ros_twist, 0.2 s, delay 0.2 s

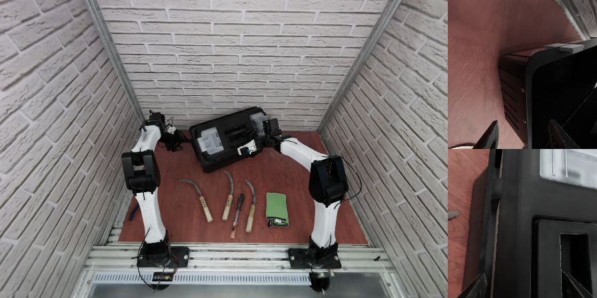R 474 -20 181, 31 79 -53, 55 31 78, 76. L 506 274 140, 33 -55 -77, 31 -70 64, 52. Camera -129 75 878, 64 -1 -77, 0 -100 2

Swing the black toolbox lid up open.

right_twist: {linear: {x: 0.000, y: 0.000, z: 0.000}, angular: {x: 0.00, y: 0.00, z: 0.00}}
right_gripper: {position: 0.038}
left_twist: {linear: {x: 0.015, y: -0.038, z: -0.065}, angular: {x: -0.01, y: 0.04, z: 0.02}}
left_gripper: {position: 0.052}
